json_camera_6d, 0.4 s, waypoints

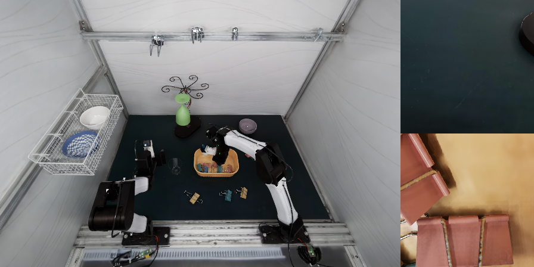R 110 163 957, 0 65 76, 40 -70 59, 17. L -253 105 924, -6 -42 90, 99 -11 1, 88. Camera 880, 1 -64 -77
{"right": {"position": [0.110, 0.163, 0.957], "rotation": [-0.916, -0.304, 0.262, 0.401, -0.697, 0.594], "gripper": 0.017}, "left": {"position": [-0.253, 0.105, 0.924], "rotation": [-0.098, -0.898, -0.428, 0.993, -0.115, 0.013], "gripper": 0.088}}

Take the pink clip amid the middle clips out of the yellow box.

{"right": {"position": [0.103, 0.156, 0.952], "rotation": [-0.876, -0.482, 0.020, 0.399, -0.700, 0.592], "gripper": 0.000}, "left": {"position": [-0.253, 0.105, 0.924], "rotation": [-0.098, -0.898, -0.429, 0.993, -0.114, 0.013], "gripper": 0.088}}
